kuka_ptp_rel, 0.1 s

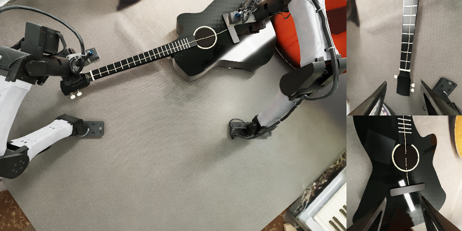R joints 9 116 116 -80 -20 -97, 407 -273 201, 13 37 -92, 93 27 24, 64. L joints -18 65 66 -72 6 48, 218 314 200, 28 -20 -94, -89 -42 -18, 64. Camera -3 9 825, 8 -4 -100, 1 -100 4

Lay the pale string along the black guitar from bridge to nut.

R: PTP_REL {A1 -0.02, A2 0.28, A3 0.41, A4 -0.34, A5 -0.04, A6 -0.01}
R: GRIP(64.8)
L: PTP_REL {A1 0.13, A2 0.07, A3 0.04, A4 -0.03, A5 0.08, A6 0.03}
L: GRIP(64.9)
